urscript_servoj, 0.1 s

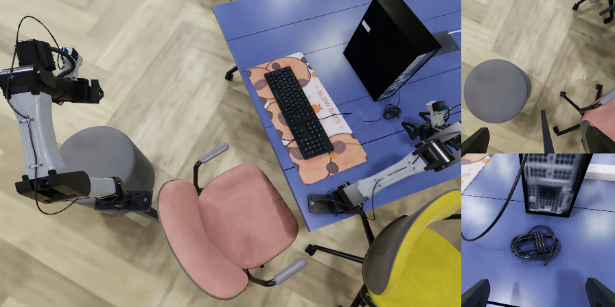R joints -63 136 105 -61 -60 -93, 334 -729 70, 76 41 -50, 48 -88 2, 90. L joints 13 76 98 -84 7 12, 271 445 304, 48 0 -88, -1 -100 0, 92. Camera -182 -13 978, 36 1 -93, 2 -100 0
servoj([-1.0930, 2.3653, 1.8352, -1.0686, -1.0420, -1.6240]) # right
rq_move(7) # right
servoj([0.2334, 1.3310, 1.7061, -1.4635, 0.1149, 0.2167]) # left
rq_move(0) # left

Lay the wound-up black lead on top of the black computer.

servoj([-1.0880, 2.3606, 1.8173, -1.0485, -1.0379, -1.6124]) # right
rq_move(4) # right
